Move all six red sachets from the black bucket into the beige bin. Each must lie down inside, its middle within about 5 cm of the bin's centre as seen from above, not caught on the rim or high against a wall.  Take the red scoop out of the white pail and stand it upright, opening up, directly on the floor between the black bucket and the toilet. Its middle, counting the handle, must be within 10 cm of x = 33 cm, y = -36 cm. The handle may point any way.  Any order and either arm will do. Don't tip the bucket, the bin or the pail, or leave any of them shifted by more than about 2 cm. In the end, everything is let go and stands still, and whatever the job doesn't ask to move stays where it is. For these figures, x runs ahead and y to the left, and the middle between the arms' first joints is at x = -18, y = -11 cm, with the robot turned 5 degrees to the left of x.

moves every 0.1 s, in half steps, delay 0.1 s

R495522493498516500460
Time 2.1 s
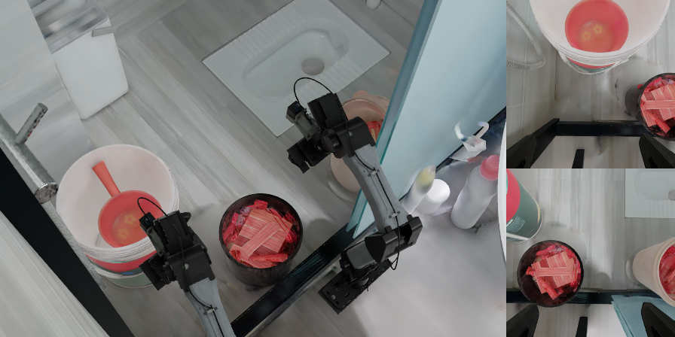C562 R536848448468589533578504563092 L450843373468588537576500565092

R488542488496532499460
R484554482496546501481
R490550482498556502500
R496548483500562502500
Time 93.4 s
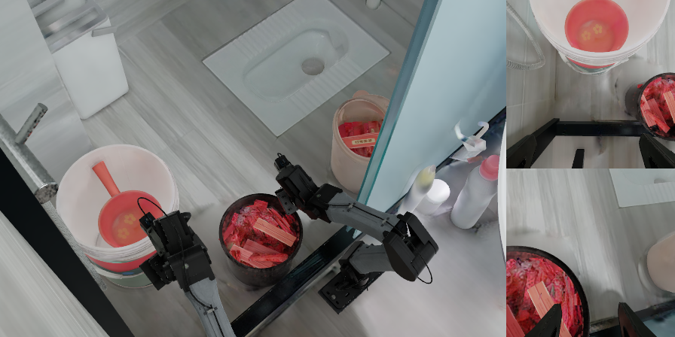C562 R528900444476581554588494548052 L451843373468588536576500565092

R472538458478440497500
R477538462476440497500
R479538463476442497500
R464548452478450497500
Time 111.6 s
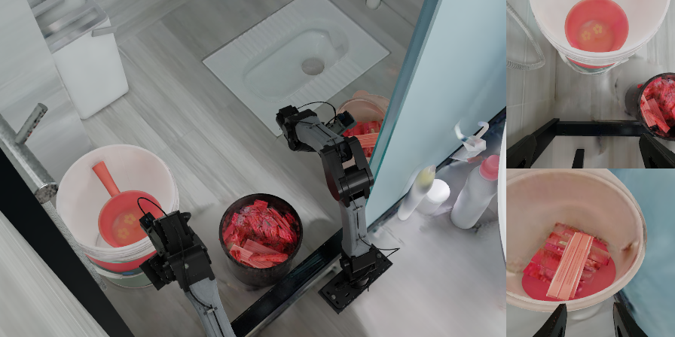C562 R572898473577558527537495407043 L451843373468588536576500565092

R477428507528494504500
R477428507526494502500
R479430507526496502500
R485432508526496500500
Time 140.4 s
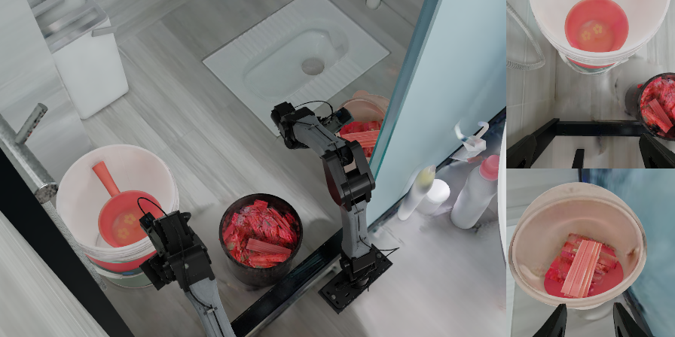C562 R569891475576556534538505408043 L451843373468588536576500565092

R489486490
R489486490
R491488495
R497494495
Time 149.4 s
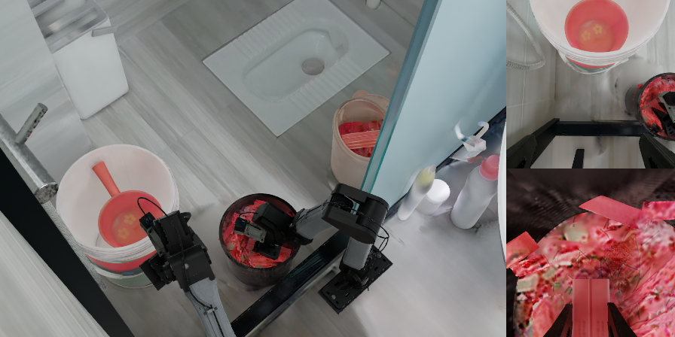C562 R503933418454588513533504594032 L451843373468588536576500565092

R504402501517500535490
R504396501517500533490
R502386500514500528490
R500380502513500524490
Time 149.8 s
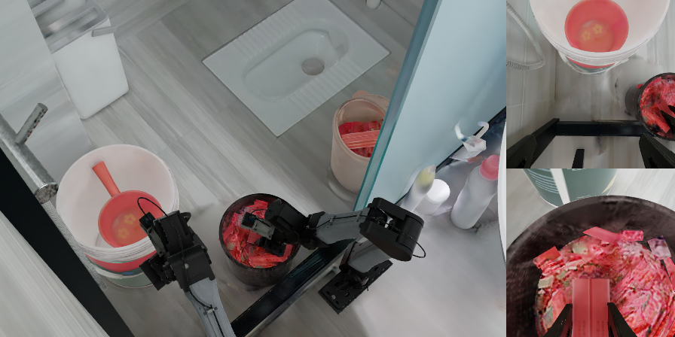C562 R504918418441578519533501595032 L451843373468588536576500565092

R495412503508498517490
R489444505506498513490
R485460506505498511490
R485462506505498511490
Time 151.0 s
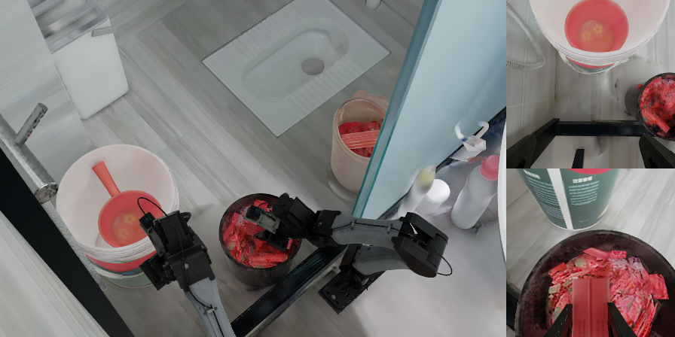C562 R503906418434572523532500595032 L451843373468588536576500565092

hold
R514492518504516501490
R527486534508532501490
R540484548510546501490
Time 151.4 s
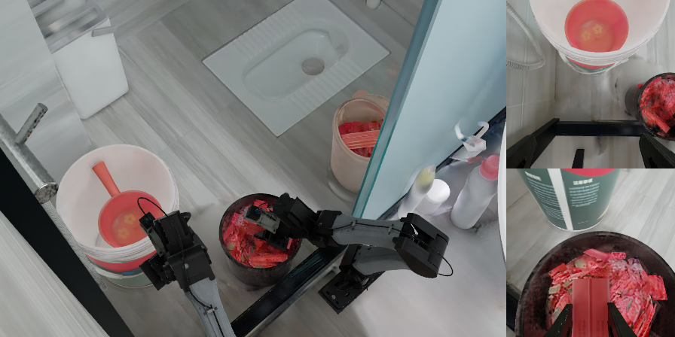C562 R504904419434571524533499594032 L451843373468588536576500565092

R548488557508554501490
R556492561508560499490
R558494561508562499490
R560492563510564499490
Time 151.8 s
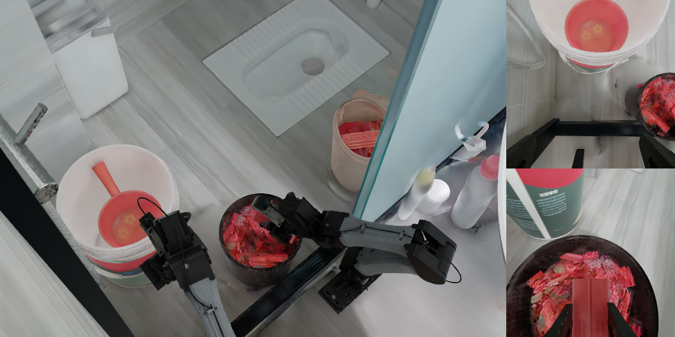C562 R510900425439567542553495585032 L451843373468588536576500565092

R561490565510564499490
R561486565512564502490
R561482565514564504490
R563478566514564504490
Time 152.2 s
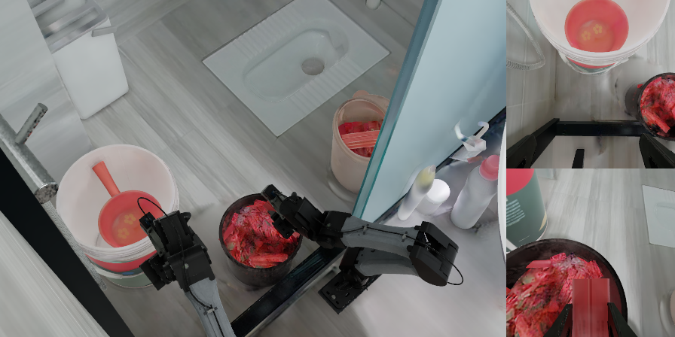C562 R518898433452565559573491568032 L451843373468588536576500565092

R563478566514564502490
R564480564512564502490
R566482562514566502490
R568482560514566502490
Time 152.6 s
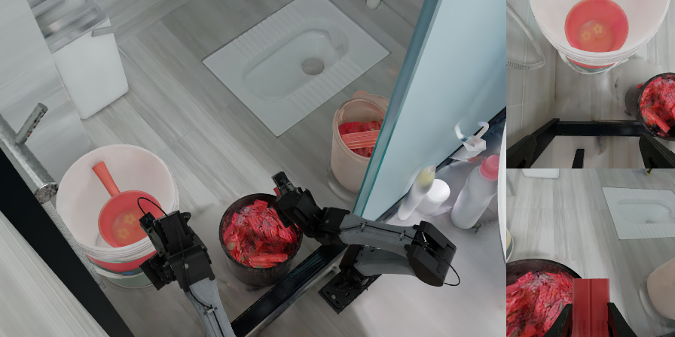C562 R525894441469560574588489546032 L451843373468588536576500565092

R568480558514564502490
R567476556516564502490
R567478554516564502490
R567478554516564502490
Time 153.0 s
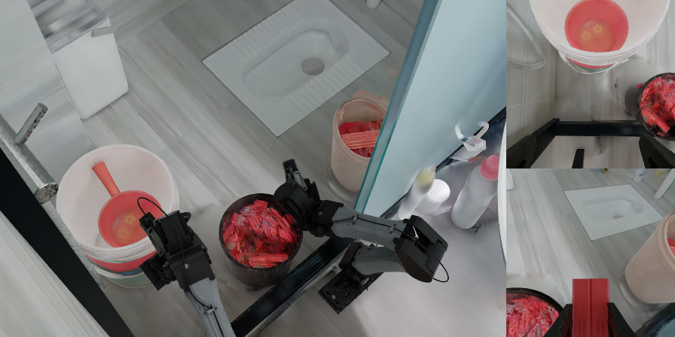C562 R534891449491556582598488519032 L451843373468588536576500565092

R569478552518562503490
R568476550518562503490
R568476548518562503490
R566476548518562503490
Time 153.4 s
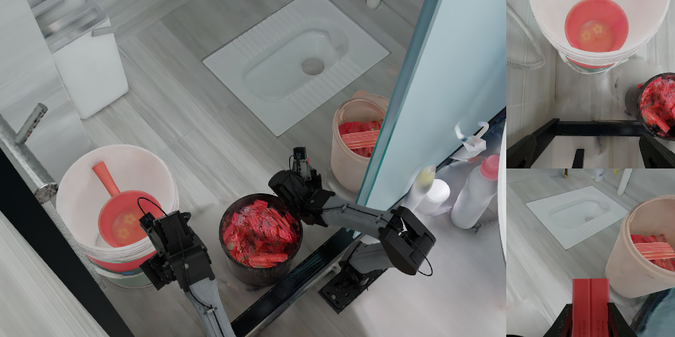C562 R542888456514551585599489491032 L451843373468588536576500565092

R566474546520562503490
R564474544520560501490
R564474544522560501490
R562474543522560501490
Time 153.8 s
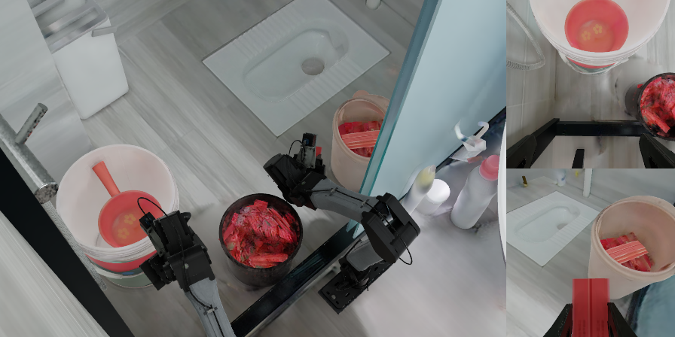C562 R550884462536548580593490464032 L451843373468588536576500565092

R562474543524560501490
R558472543526560502490
R559472541526558502490
R548476533530558502490
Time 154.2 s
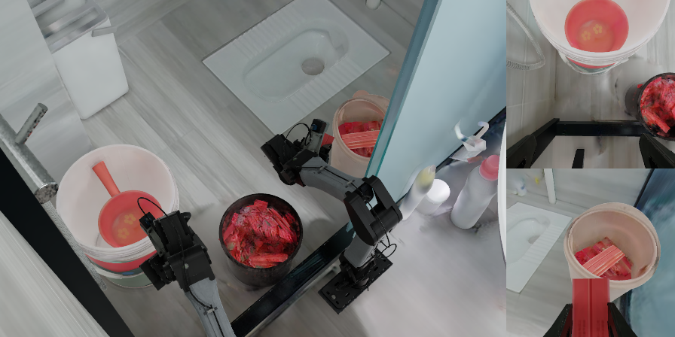C562 R558881468558545568579491439032 L451843373468588536576500565092

R539480526530558502490
R529486522536558503490
R527488524542556506490
R543486539544548502490
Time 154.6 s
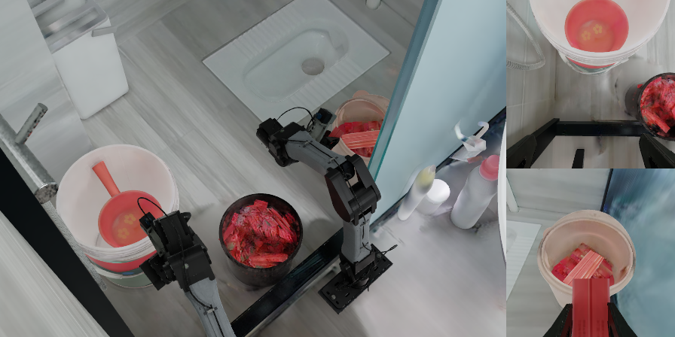C562 R563878470576542550558490420032 L451843373468588536576500565092

R559486553543540498490
R562486547532528490490
R569490542521522483490
R573496539511518477490
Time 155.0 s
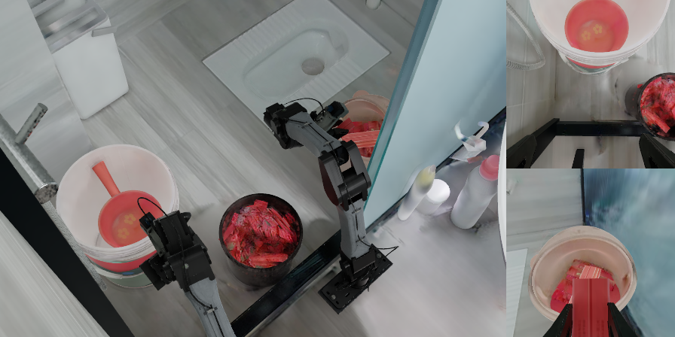C562 R570878476584538538539505408032 L451843373468588536576500565092

R583500542510518475490
R558500531505510477490
R559502527502512472490
R566506530500518470490
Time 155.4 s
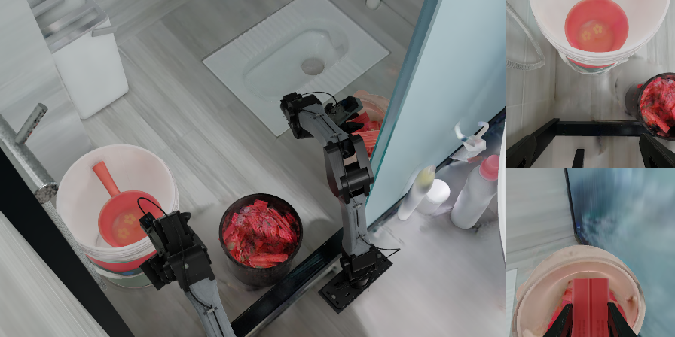C562 R581878481590532531529509405032 L451843373468588536576500565092

R567512528502520470490
R555538522507514477490
R534556519510504483490
R525562512504498486490
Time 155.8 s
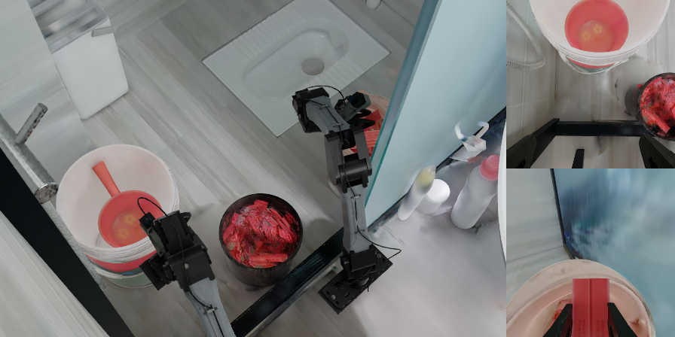C562 R589881485594525522520509402032 L451843373468588536576500565092

R523554495488498482490
R523552491479500495490
R521548497481504505490
R521552495478504511490
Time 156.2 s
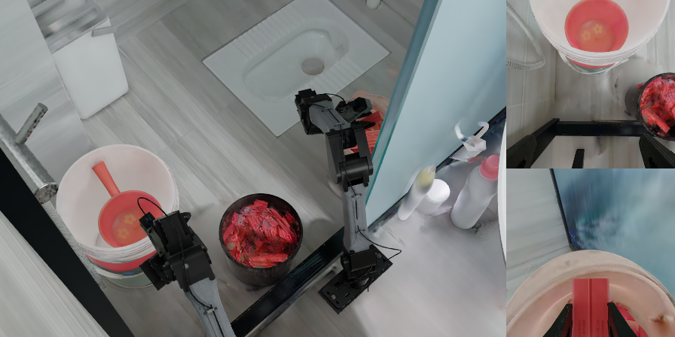C562 R591888487594526523520515403032 L451843373468588536576500565092

R517544492481504507490
R513540496485502508490
R512538498487502508490
R512538500487504508490
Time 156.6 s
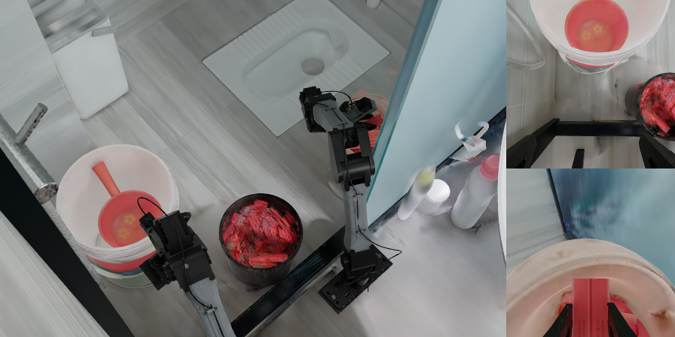C562 R592893487592535520517512402032 L451843373468588536576500565092

R514536498487504508490
R514534500489504508490
R514534498489504508490
R512530500491504505490
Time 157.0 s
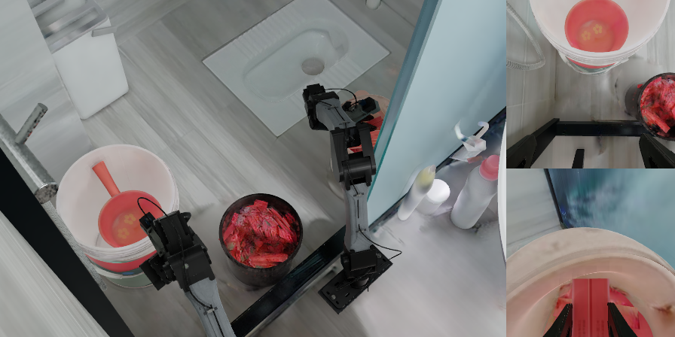C562 R593896488589542517514510402032 L451843373468588536576500565092

R510526499492502501490
R508522497492502497490
R508518497493502495490
R511516495493502493490
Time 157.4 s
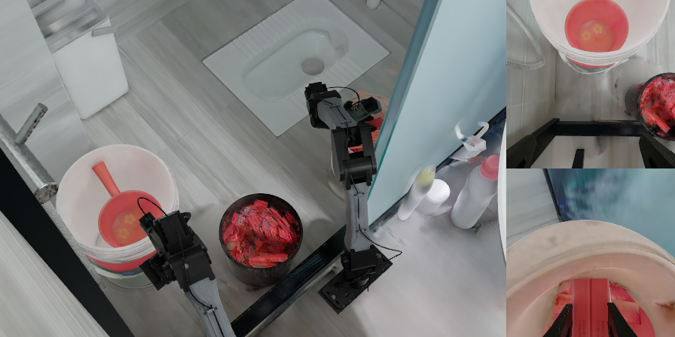C562 R592898488587547516513510401032 L451843373468588536576500565092

R511514495495502493490
R511510495495500493490
R509504495497500493490
R507502495497500493490
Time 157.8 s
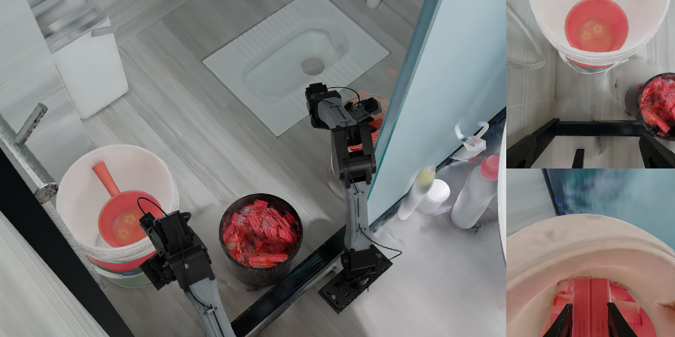C562 R593899488587546515513509401032 L451843373468588536576500565092

R505502495497500493490
R503504494
R501504494
R501504494
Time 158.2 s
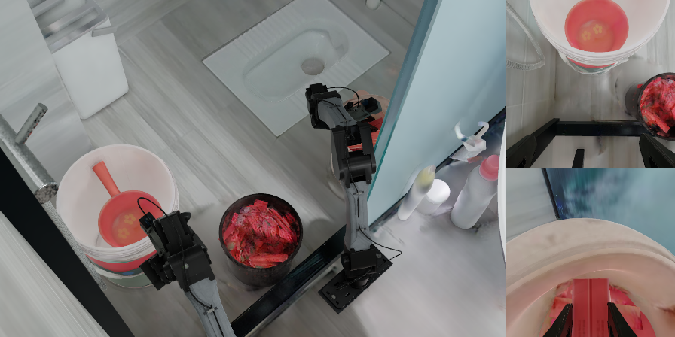C562 R594899488588544515513508401032 L451843373468588536576500565092

R501504496
R499504496
R498504498
R498504498
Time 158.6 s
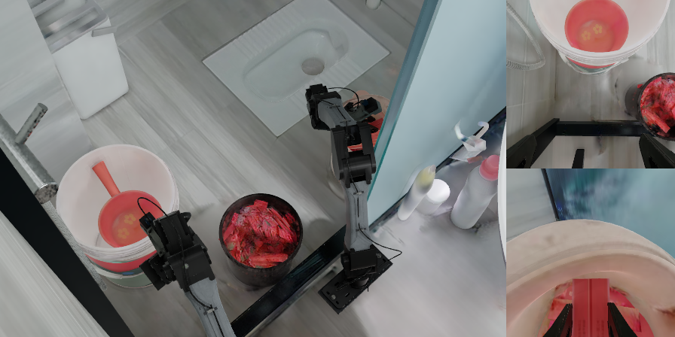C562 R594899488589543515513507401032 L451843373468588536576500565092

R498504498
R498504498
R498504498
R498504500
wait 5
R498492500502500502514 L482510524502502502464
R498484500506500503511 L467520546504502503464
R498472502510500503507 L455534560502504502483
R499466504510500501500 L466540542
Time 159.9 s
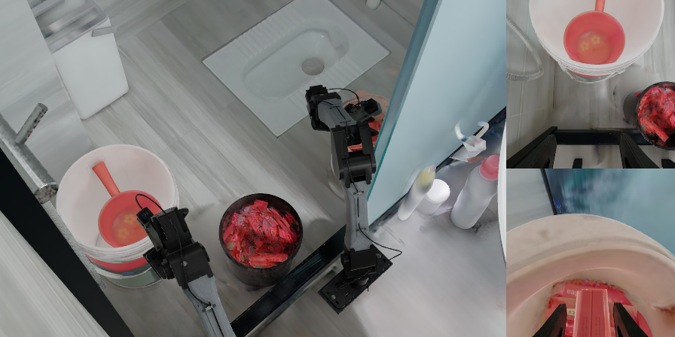C562 R594900487588545514513506401043 L447843378466585540576499565057

R490454499512496502500 L466540542496506499500
R483446491514494502500 L461536549500506502500
R478436485516492504500 L453542560500506502500
R477436495516492502500 L468542542496506499500
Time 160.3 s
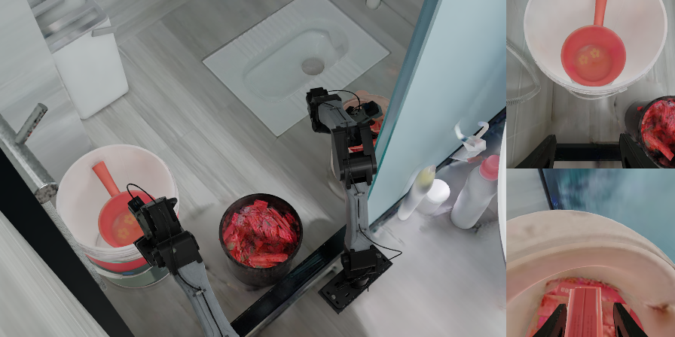C562 R594900485588546514513505401043 L441846387464583543576500565057

R465440493514488504500 L466542542496506499500
R456446486512486504500 L461536549500506500500
R446446480509484505500 L451542560500506500500
R457446488511488506500 L465534544
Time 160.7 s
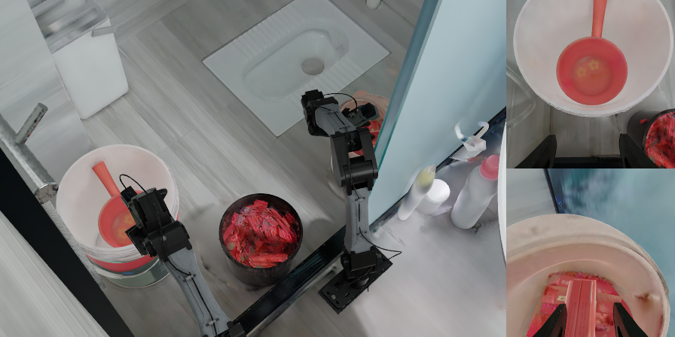C562 R589896482586547519518507402043 L434852396464583543577500563057

R454452485509486507500 L465526545502506502500
R446460480505482509500 L458512557507506505500
R431462476501476508500 L448518567507506505500
R446462484503482507500 L459518549504504503500
